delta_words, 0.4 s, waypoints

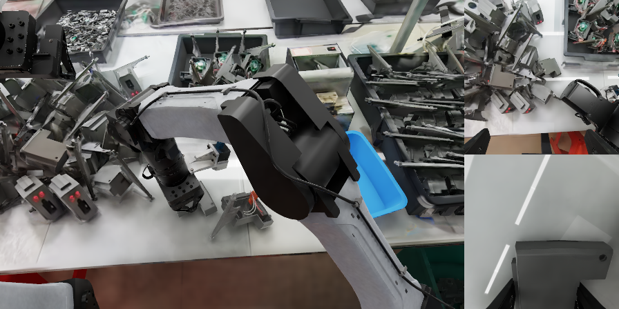R -103 552 331, 12 99 3, 50 -4 -87, 57. L -271 251 343, 0 88 48, 100 -1 0, 95. Camera 567, -1 78 63, 100 1 0

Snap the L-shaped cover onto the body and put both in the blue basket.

R right 18 up 64 away 50 tipleft 1 close 40 L right 0
